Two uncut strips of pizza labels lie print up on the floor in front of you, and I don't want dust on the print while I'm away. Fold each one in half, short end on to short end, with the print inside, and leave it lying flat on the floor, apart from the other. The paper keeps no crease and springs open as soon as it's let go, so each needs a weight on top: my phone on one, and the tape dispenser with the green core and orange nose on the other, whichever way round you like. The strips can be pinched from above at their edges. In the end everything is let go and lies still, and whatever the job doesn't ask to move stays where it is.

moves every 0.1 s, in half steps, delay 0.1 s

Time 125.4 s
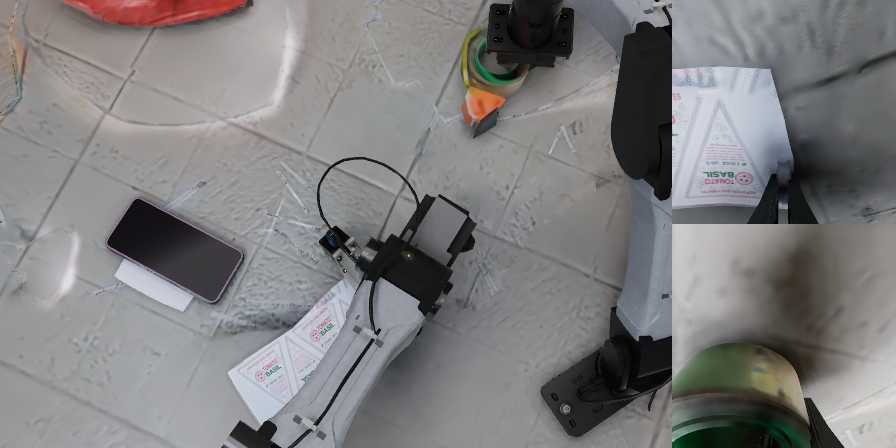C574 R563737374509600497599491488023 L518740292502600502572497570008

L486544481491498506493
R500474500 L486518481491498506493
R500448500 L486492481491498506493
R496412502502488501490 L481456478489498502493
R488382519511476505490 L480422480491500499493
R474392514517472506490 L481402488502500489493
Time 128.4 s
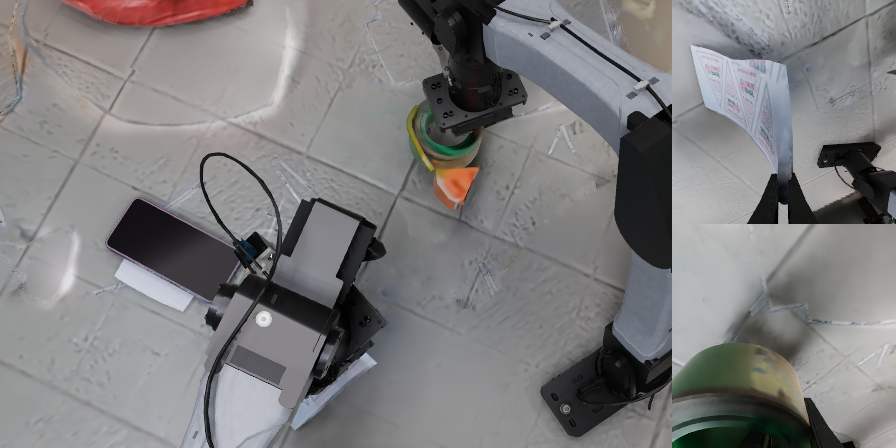C574 R542722347513599495594489531022 L504694278524597508573477565008

R496464507512498508490 L485478490
R496464507512500508490 L486478489
R496470507510500506490 L488484490
R497482505507500504490 L494494491
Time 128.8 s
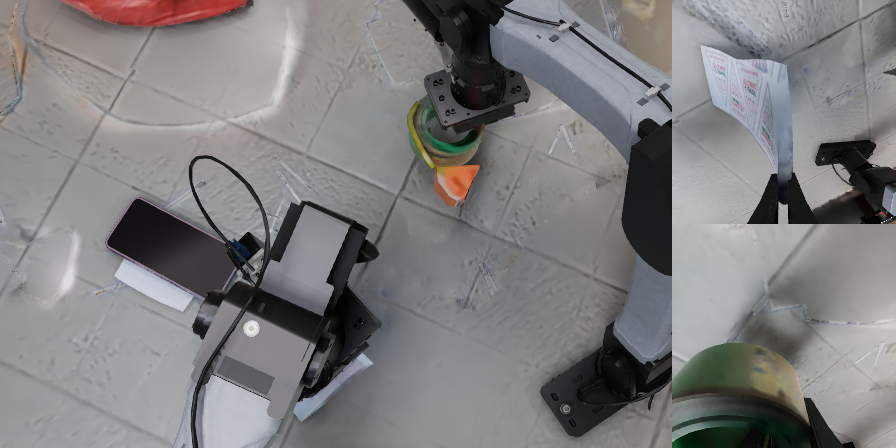C574 R542719347510599499595491531022 L502692278525596511572474564008

R498494503 L498504496
L498506499
L500504500
hold
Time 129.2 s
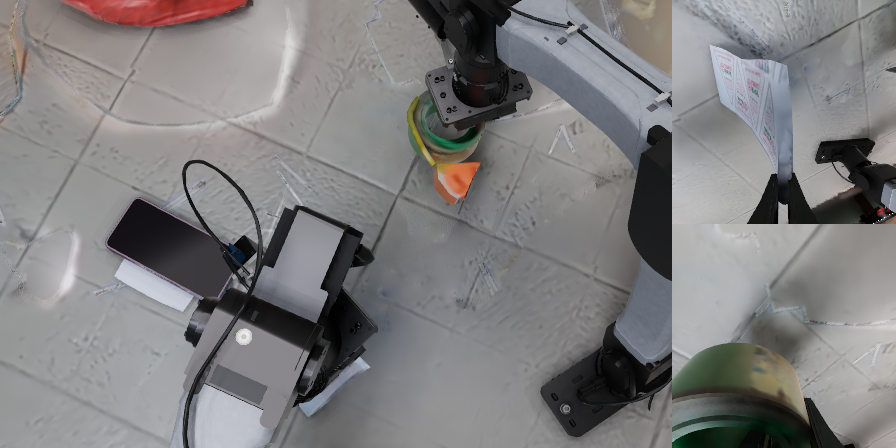C574 R542718347509600501595491531022 L502691277525596511572474564008

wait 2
R490500489500496500490 L492506495509498487493
R482500476500492500490 L486508489519498474493
R473502464500488500490 L480500483527498465492
R473502457498488499490 L483490478531500463493
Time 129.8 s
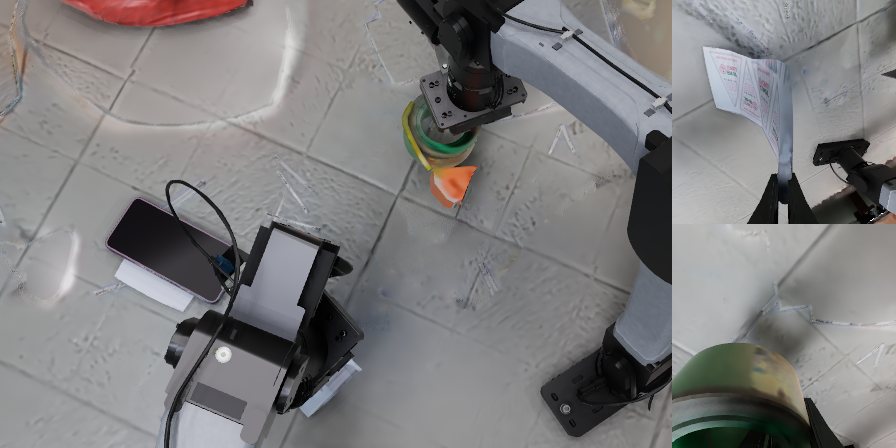C574 R540718346509600501594491534022 L500694277532593517568465564008

R475504458498490499490 L481494471530502460493
R476504459498490499490 L477504466528504461493
R475504461498492499490 L471512460528506461493
R474504459500492500490 L470514457529508459493
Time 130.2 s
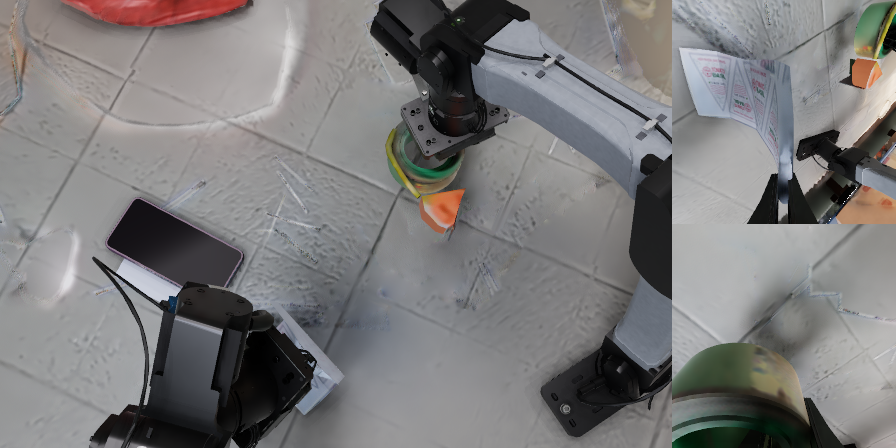C574 R535718339509600502590491543022 L494695273549580535557440557008

R474504459500492500490 L468522453525512464493
R475504458498492499490 L468528453521514471493
R476504459498494499490 L474536459520518477493
R476504459498494499490 L476542463519520481493
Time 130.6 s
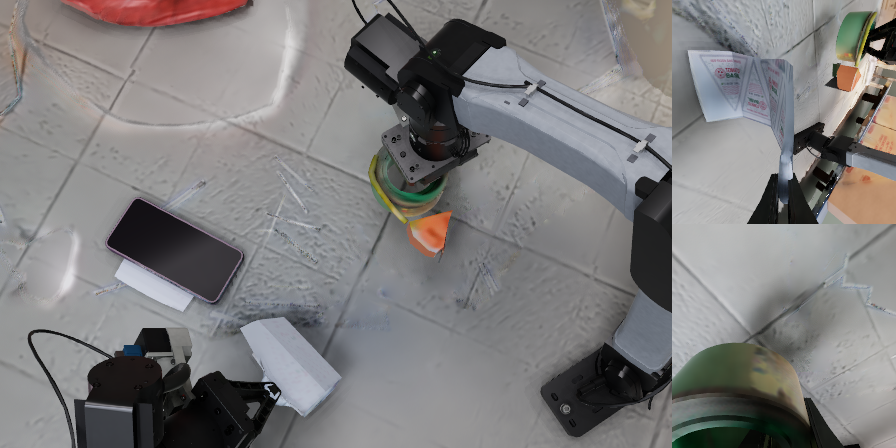C574 R529718332509600503586491550022 L485702266561566544545425549008

R476504459498494499490 L487552473518520490493
R475504458498494499490 L494558480517518496493
R475504458498492499490 L507562493516516501493
R475504458498492499490 L512572503512512500493
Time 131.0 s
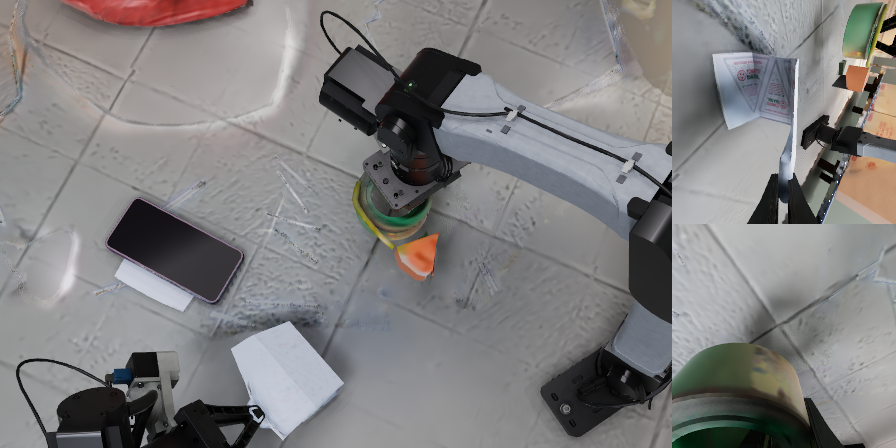C574 R524718325509600504582491556022 L481712261567560545544420540008

R476504459498494499490 L521580511506508502493
R476506459498494499490 L529582511502506501493
R476506459498494499490 L536580514
R475506458498492499490 L536582518492500502493
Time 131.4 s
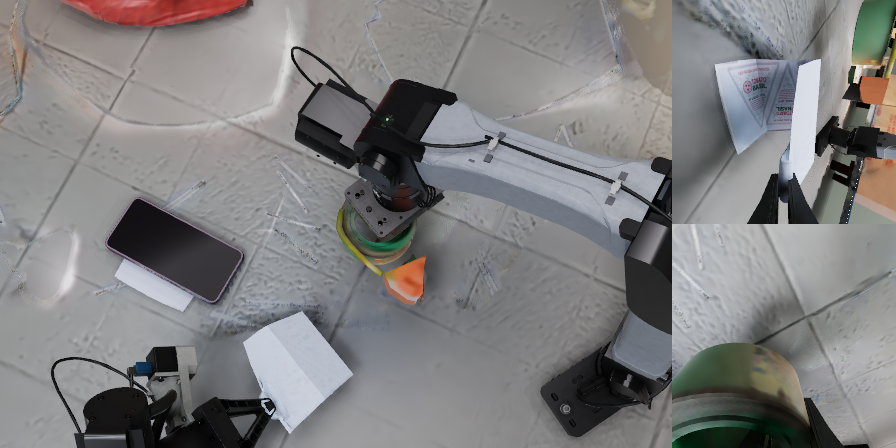C574 R519718318508600505578491562022 L484723264568556547547417530008

R474506459498492499490 L529578514490498501493
R473506461498494499490 L521572511490496501493
R470506462498494499490 L512552503490494501493
R467508462498494499490 L507536500490496501493
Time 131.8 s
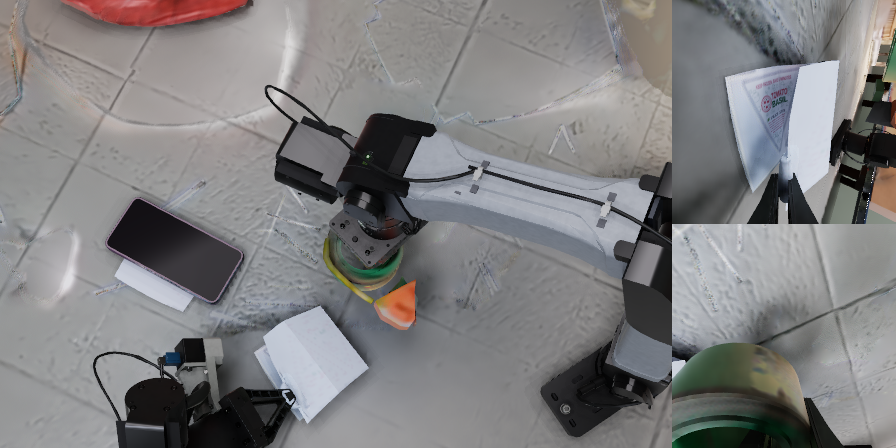C574 R515718311508600506573491568022 L488734267568557546548418530008

R464508463498492499490 L504518500494496501493
R460508465498492499490 L505512503
R459510467497494498490 L505508503
R460512465498494496490 L504508500
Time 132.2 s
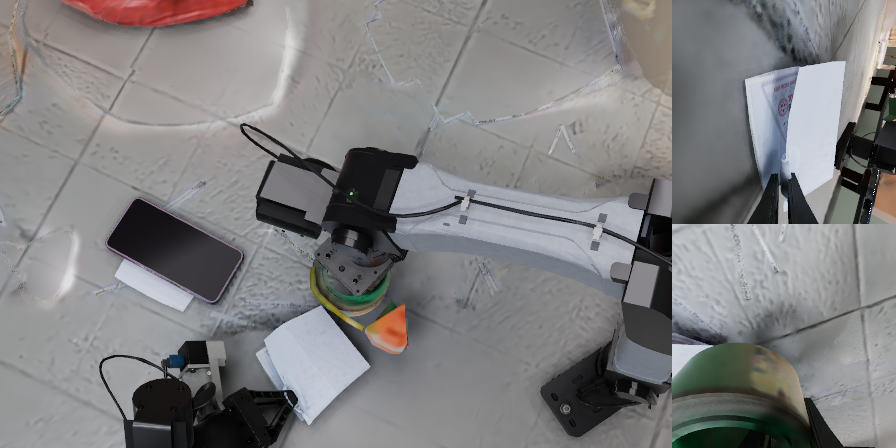C574 R510718304506600507568491573022 L489737267567558546548418532008

R462514464498494496490 L504508500
R461512461498492496490 L504508500
R463512462498492496490 L504508500
R463514462498492496490 L502504501
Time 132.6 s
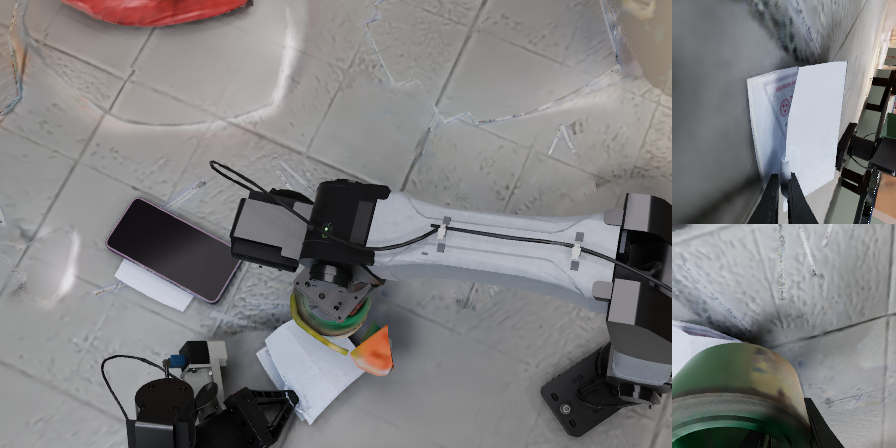C574 R504718298505600507563491577022 L489737267567558546548419533008

R467528467497494493490
R471542472497496493490
R480558483497500493490
R487564491
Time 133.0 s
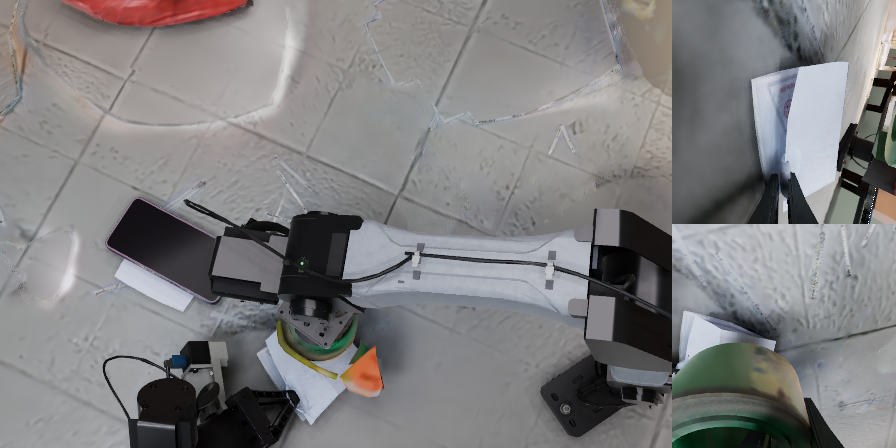C574 R500720292505600508558491581022 L489738267567559546548419534008

R499564497497504493490
R514566497496504488490
R514562497496504488490
R512556496496504488490
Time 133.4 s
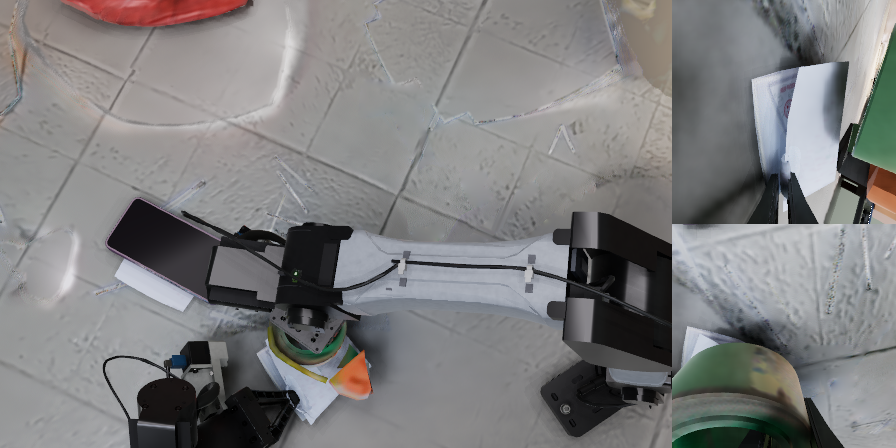C574 R498726292502600508558492581022 L489738267567559546548419534008

R512552496496504488490
R512550496498504489490
R512544496498504489490
R512544496496504488490 L498496499500500500514
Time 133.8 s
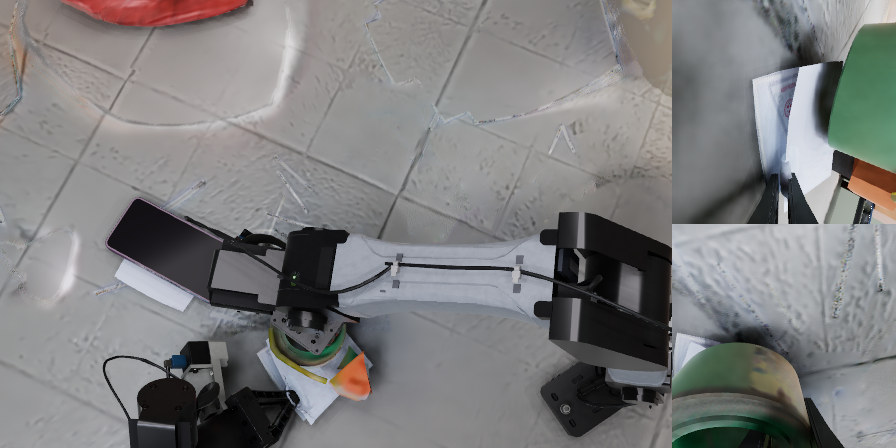C574 R498729292502600508558492581022 L489738267567559546548419534008

R511546498498504489490 L497494498500500500509
R511548498498504489490 L495490497500500500506
R514544497496504488490 L497488501
R514538497496504488490 L499488502
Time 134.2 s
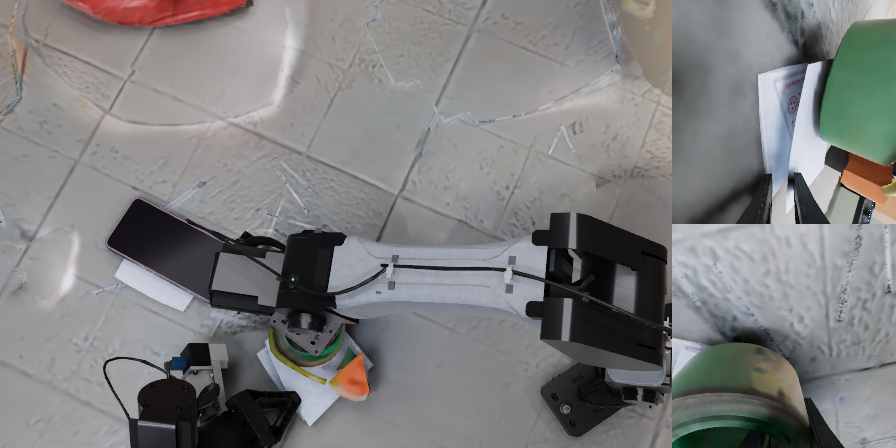C574 R498731292502600508558492581022 L489738266567559545548420535017

R514534497496502491490 L498488503
R514532497496502491490 L498488503
R514530497498502489490 L500488504
R511528498496504491490 L500488504
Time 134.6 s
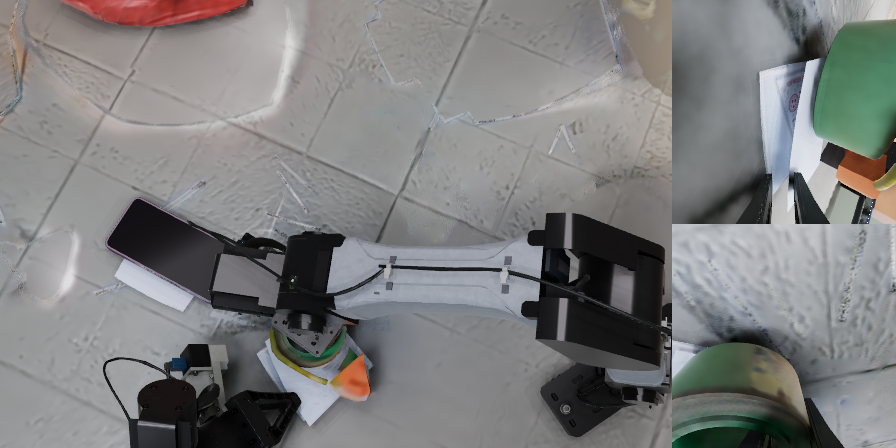C574 R498732292503600508558492581022 L489738266567560544548420535017

R511524498496504491490 L500490504
R508516498497502493490 L500492504
R506508499 L498496503
R503502499 L499496502
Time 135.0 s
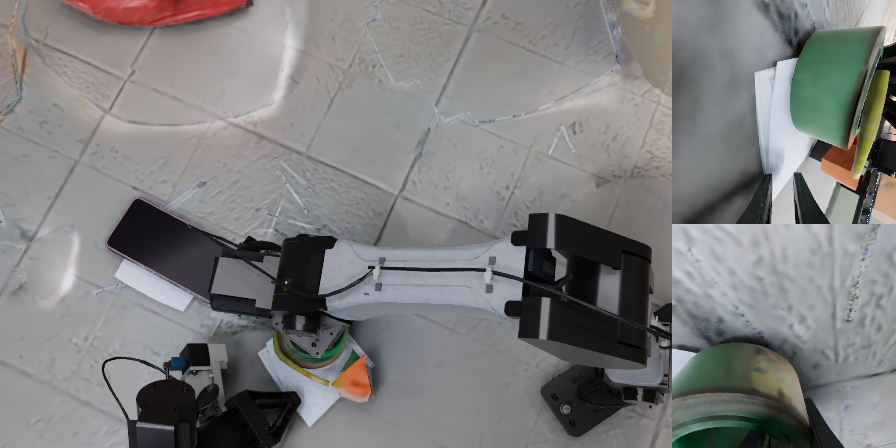C574 R499735292506600507558490581022 L489737266567559545548419534017

L501496503
hold
hold
R500504500
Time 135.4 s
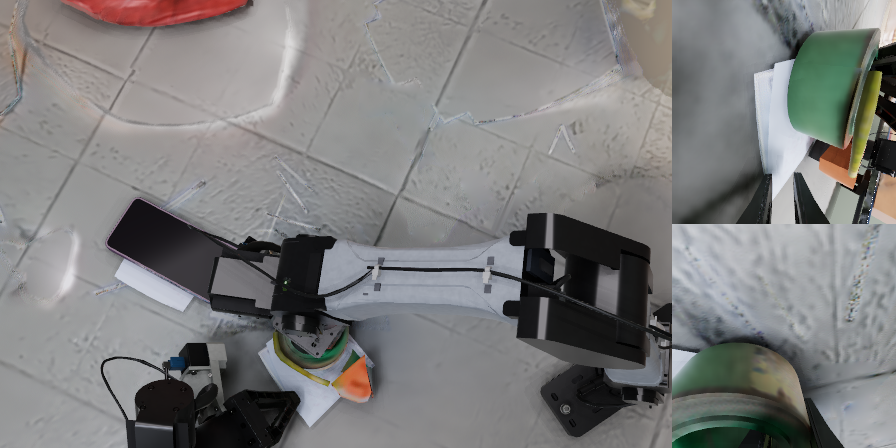C574 R499736292507600507558490581022 L489737266567559545548419534017

R500508500
R500508500500500500519 L494492498
R503506499500500500519 L488486492
R500502500500500500519 L482472491
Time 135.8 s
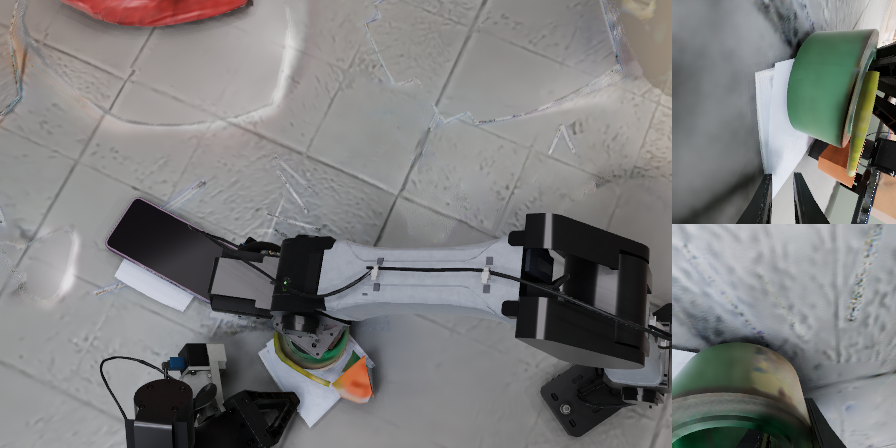C574 R499736291507600506558491581032 L488736266567559545548420535017

R499500502 L480460490
R496464502 L485448493503502502512
R492430505 L489438498501504506512
R483400504503500507511 L487424499501504510526
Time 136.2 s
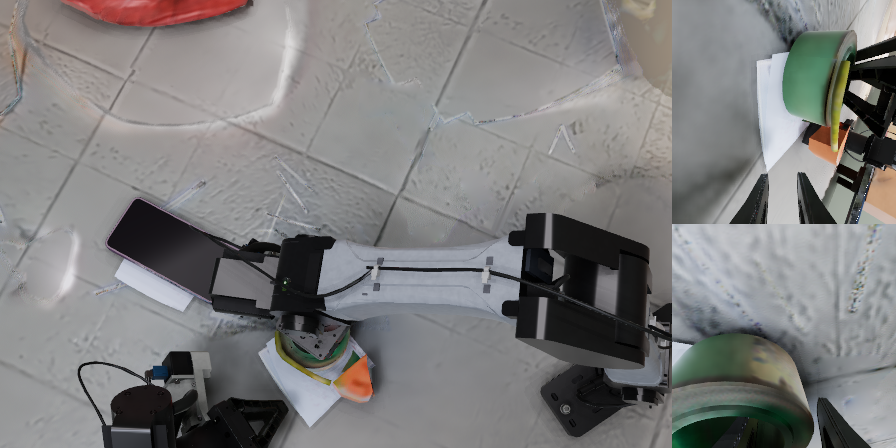C574 R501735291511599505558489581043 L485730263567561543548421538026

R478382505503500514511 L479412499501502513520
R502396501505500515516 L473410497502500515529
R520412499505500518511 L467416496501500517520
R523436498504500517505 L471444498502500515510
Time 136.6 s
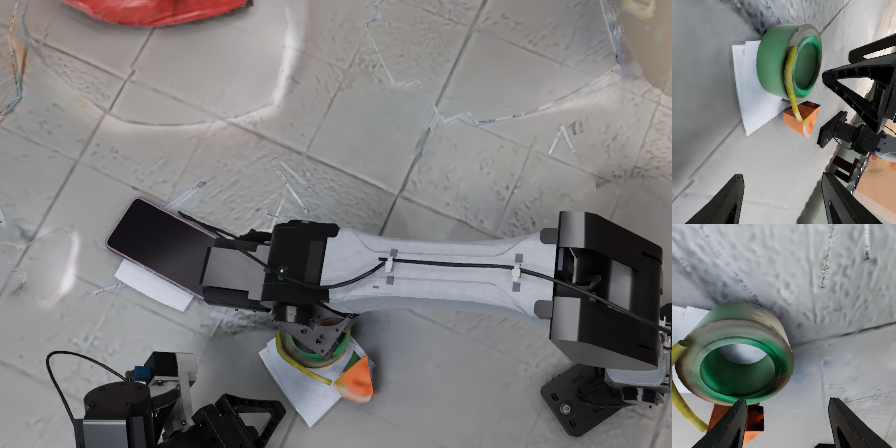C574 R502722291512599505558489581062 L483716259565566538552425542063

R546452494504500509510 L471450498504500517516
R563462490502500504510 L468450491499500516516
R550468492502500504505 L475462498501500513508
R543466492503500507510 L480470506504500512510
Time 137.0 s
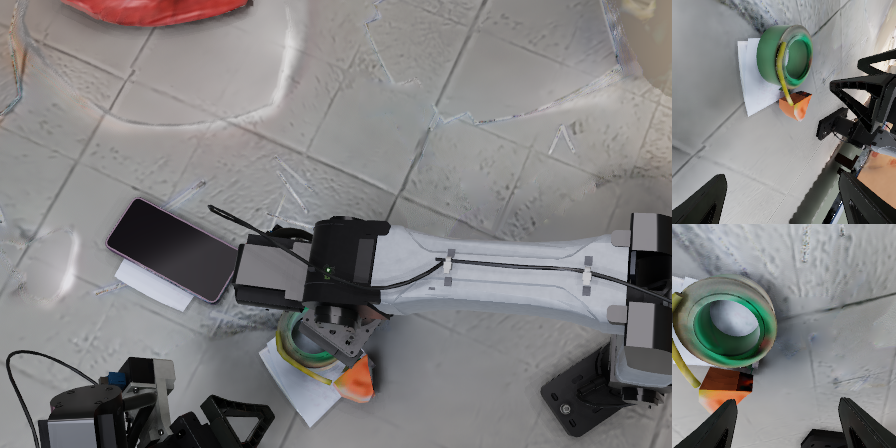C574 R510716289509599505559490580074 L479706257561571536556429544083

R543470492503500507510 L484484499501500510509
R546470491 L482484498499500509505
R533472493503498507500 L485488502502500508500
R528476494501498506509 L490494505502500508500
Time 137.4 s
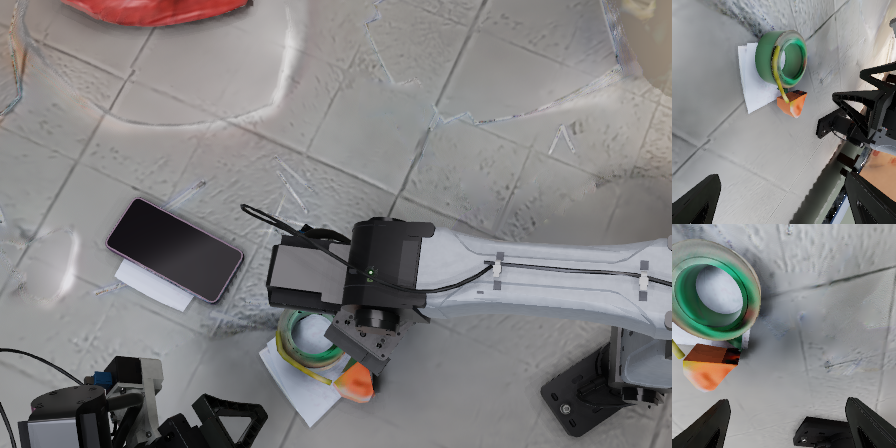C574 R516713288508599506559491580083 L477701256559572536558431543092

R526480493502498504509 L492502505501500506500
R526482493 L493504503
R523480493 L493504503
R520482494 L493504503
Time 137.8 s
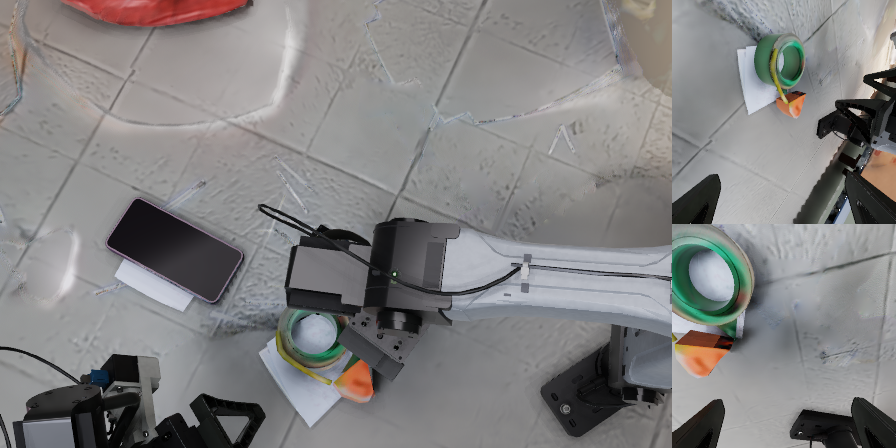C574 R520711288508599506559491580092 L476701257559572536559431542092

R520482494 L494504501
R520484494 L496504502
R518484495
R512486496
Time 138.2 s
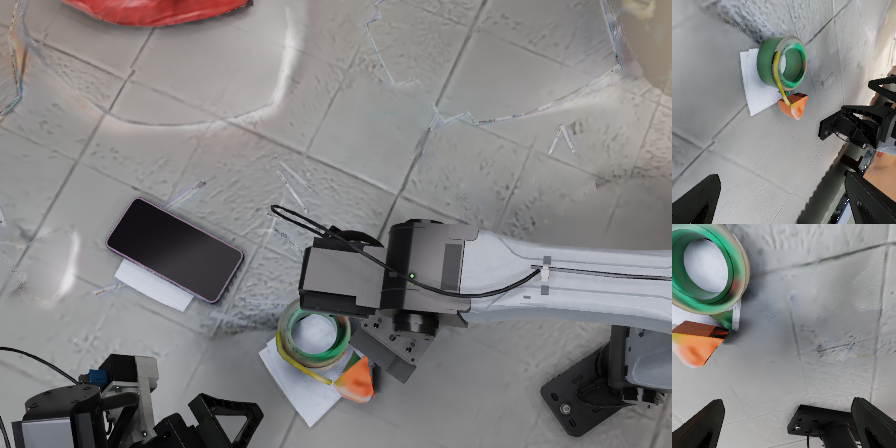C574 R523710287508600506559491580092 L476701257558573537560432542092

R507488497
R507490497
R507490497
R506492499
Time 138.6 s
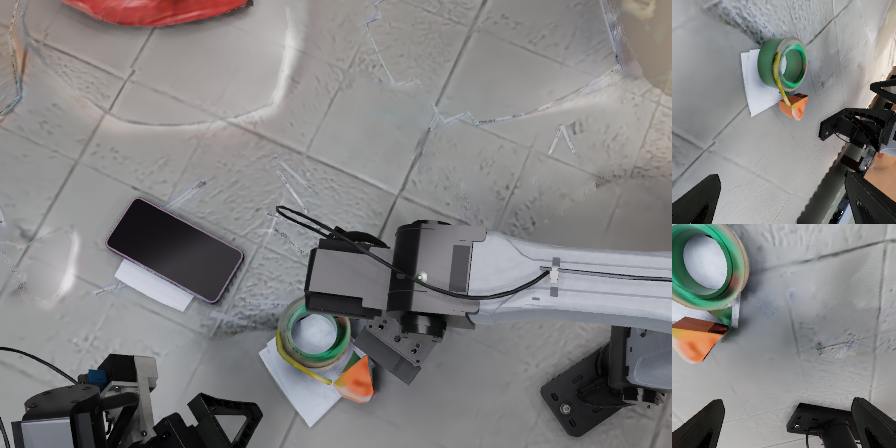C574 R524709287507600506559491580092 L476701257557573537560432542092

R502496501
hold
hold
hold
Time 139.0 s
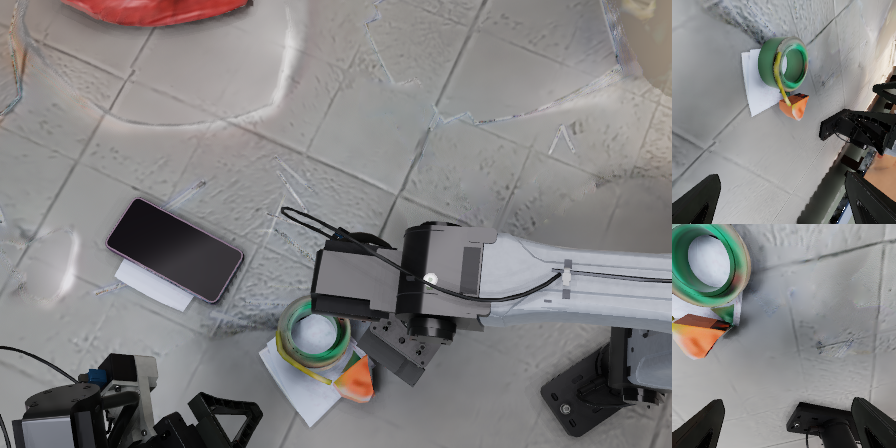C574 R524708286506600506559492580092 L476701257557573536560432542092

hold
hold
hold
hold
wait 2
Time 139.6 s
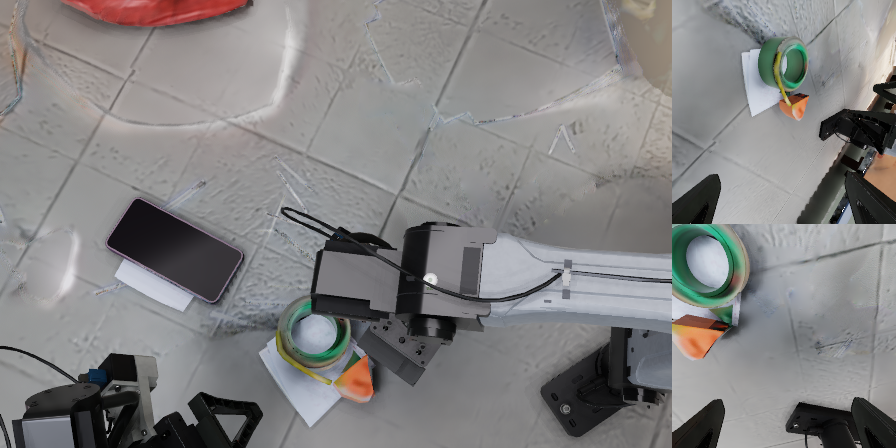C574 R524708287506600507559491580092 L476701257557574536560432542092

hold
hold
hold
hold
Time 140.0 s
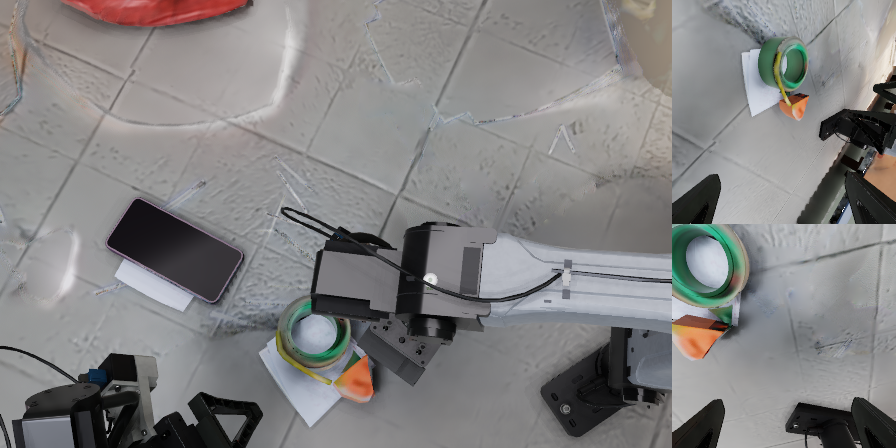C574 R524708287506600507559491580092 L476701257557574536560432542092

done
